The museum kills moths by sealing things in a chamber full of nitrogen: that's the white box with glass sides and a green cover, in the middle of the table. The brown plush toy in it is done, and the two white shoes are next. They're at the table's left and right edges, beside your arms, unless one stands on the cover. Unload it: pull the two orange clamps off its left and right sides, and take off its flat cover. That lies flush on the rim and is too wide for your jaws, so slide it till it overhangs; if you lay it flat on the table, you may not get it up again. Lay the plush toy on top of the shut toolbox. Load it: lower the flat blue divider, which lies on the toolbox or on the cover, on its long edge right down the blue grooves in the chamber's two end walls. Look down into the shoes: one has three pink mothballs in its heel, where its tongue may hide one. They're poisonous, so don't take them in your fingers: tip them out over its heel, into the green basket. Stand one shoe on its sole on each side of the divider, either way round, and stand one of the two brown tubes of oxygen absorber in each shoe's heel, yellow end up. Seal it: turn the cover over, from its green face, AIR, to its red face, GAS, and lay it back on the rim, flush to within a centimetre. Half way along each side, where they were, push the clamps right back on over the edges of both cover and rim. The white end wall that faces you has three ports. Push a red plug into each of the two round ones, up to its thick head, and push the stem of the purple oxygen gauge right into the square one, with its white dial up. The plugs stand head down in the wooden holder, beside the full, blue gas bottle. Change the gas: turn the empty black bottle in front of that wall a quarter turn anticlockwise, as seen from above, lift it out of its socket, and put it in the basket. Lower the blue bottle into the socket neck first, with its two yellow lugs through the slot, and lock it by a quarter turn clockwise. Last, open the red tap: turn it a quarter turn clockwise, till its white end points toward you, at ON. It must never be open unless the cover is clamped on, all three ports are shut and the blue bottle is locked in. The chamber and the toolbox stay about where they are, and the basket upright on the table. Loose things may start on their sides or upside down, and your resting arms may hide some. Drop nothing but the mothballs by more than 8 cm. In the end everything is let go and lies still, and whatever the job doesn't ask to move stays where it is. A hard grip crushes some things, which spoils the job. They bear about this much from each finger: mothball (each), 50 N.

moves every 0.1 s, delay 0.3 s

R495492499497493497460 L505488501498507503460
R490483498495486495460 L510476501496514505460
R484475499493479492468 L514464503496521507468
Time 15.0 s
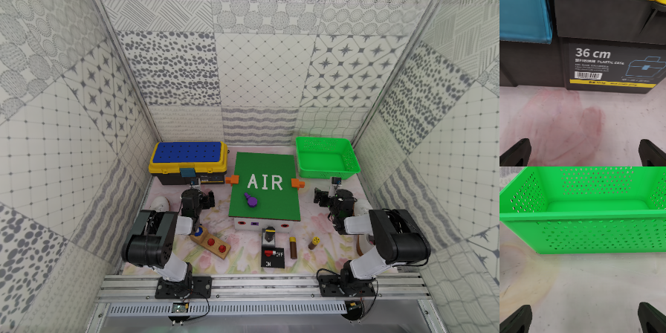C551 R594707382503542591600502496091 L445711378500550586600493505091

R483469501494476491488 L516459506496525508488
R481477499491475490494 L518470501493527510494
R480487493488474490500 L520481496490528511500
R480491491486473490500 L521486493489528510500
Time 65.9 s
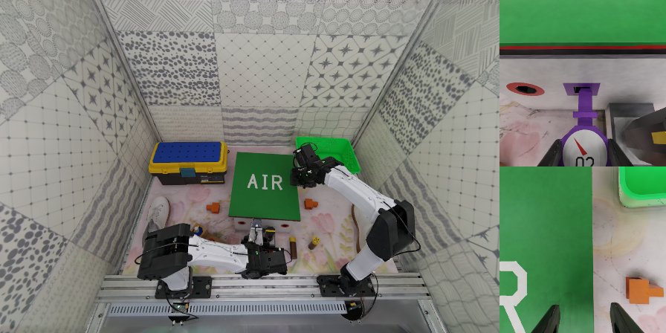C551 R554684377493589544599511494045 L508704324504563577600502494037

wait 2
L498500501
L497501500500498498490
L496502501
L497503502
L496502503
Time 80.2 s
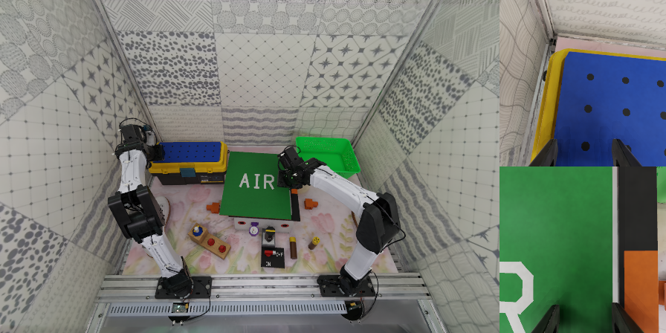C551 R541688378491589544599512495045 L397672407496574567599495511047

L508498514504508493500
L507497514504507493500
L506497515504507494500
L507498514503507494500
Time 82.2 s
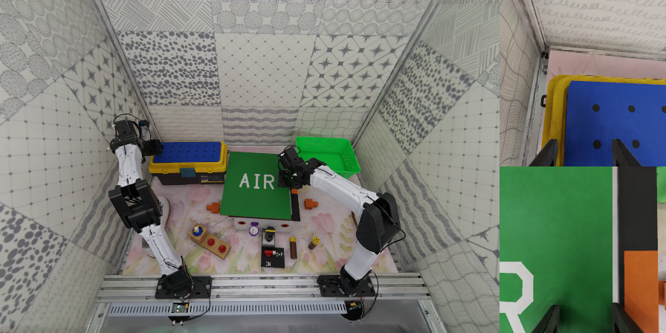C551 R541688378491589544599512495045 L395672413506572570599488504047

L498503500
L497506500500500502500
L497507500
L497510499
L498514497
L498516497
L499515496
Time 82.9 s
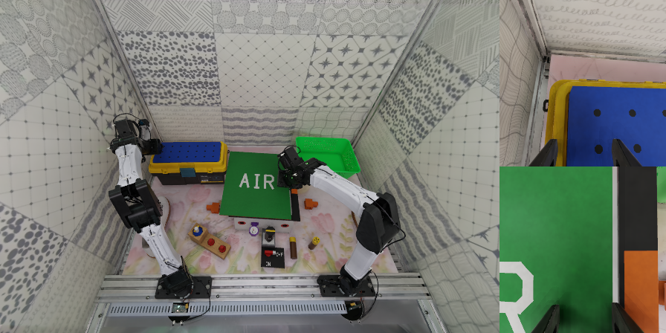C551 R541688378491589544599512495045 L395672414505570571599490503047

L499512497
L499511497
L499510497
L499510497
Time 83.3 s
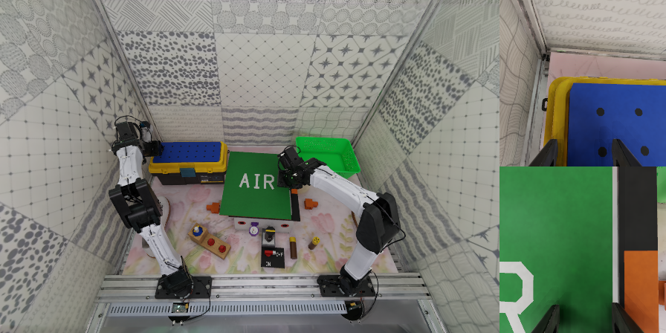C551 R541688378491589544599512495045 L395675414505571571599490502047

L499509496
L499509496
L499509496
L500510495
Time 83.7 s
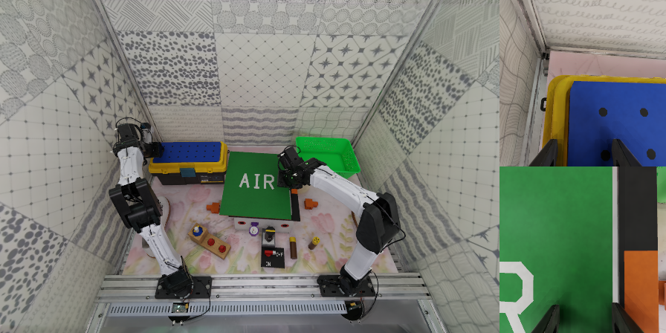C551 R541688378491589544599512495045 L394677415505571571599490502047

L500511494497499500500
L501512493496499500500
L501514492496499499500
L501515492496499499500
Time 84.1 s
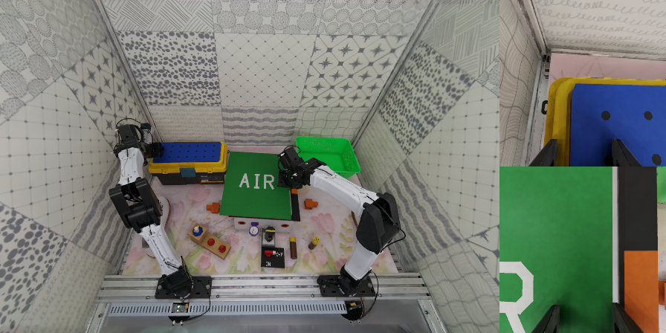C551 R541688378491589544599512495045 L394677416505569572600491502047

L501515491496498499500
L500500500500500500500
L500500500
hold
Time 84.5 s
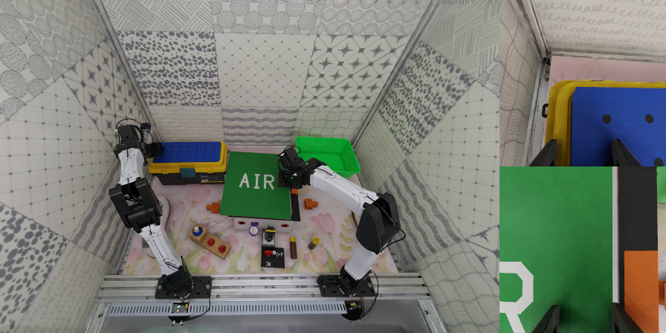C551 R541688378491589544599512495045 L394677416505568573600491501047

hold
L501503498
L503505495497500499500
L504505493496499499500
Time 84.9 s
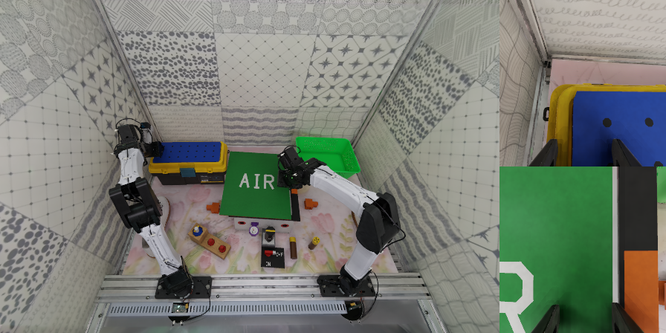C551 R541688378491589544599512495045 L393676417505567574600492501047

L505505492495499499500
L506505490494499498500
L506504488493498498500
L507505486492498498500
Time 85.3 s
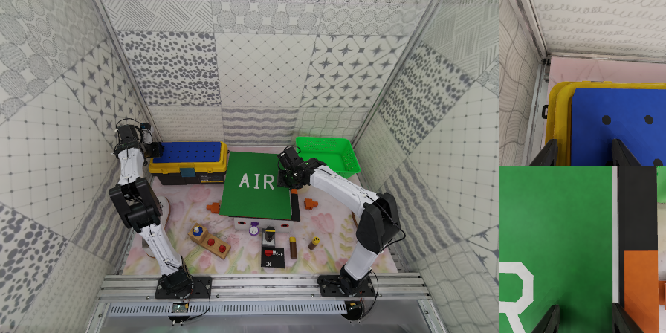C551 R541688378491589544599512495045 L394677416505568573600491501047

L509505488493498498500
L512505489494499498500
L514505490494499498500
L514505490494499498500
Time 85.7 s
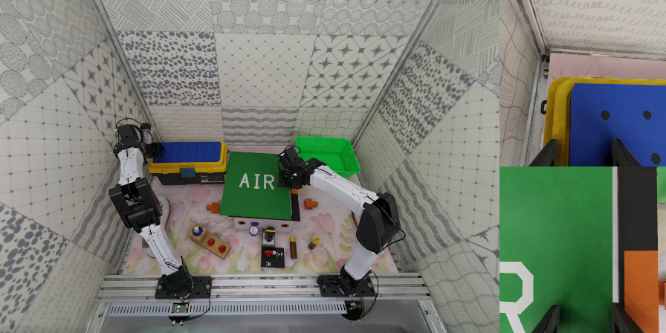C551 R541688378491589544599512495045 L394677415505570572600490502047

L515506487494498497500
L516506484494497497500
L516507482494496497500
L516507481494495497500
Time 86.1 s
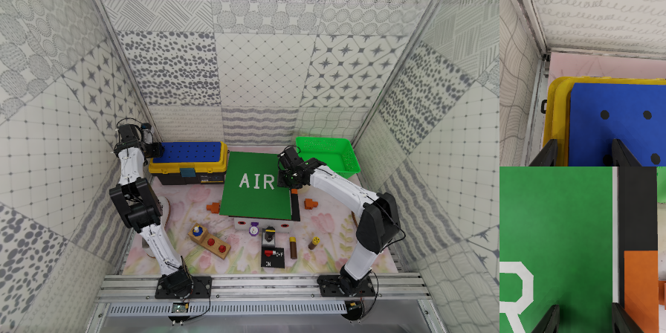C551 R541688378491589544599512495045 L394677415504570571600491502047

L515507481494494497500
L512507483494494497500
L512507483495493497500
L513506483495493497500
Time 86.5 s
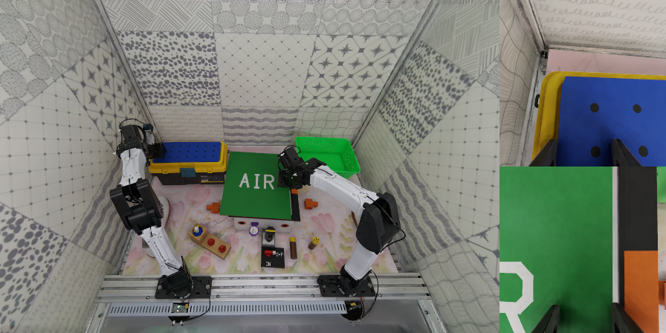C551 R541688378491589544599512495045 L397677413503571571599491505047

L513506483495494498500
L514506483495495498500
L514506483495494498500
L513506483495495498500
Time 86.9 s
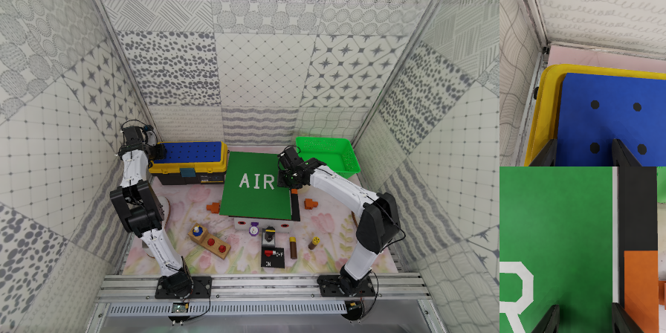C551 R541688378491589544599512495045 L398677411500571570599490510047

L514506483495495498500
L514506483496494498500
L514506483496495498500
L514506483496495498500
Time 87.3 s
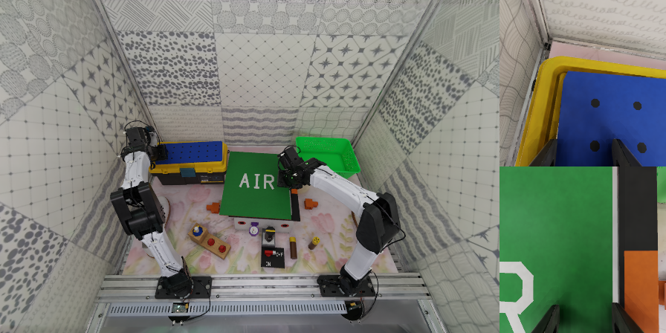C551 R541688378491589544599512495045 L400677410498571570599490513047

L514506484496494498500
L513506485496495498500
L514506484496494498500
L514506484496494498500
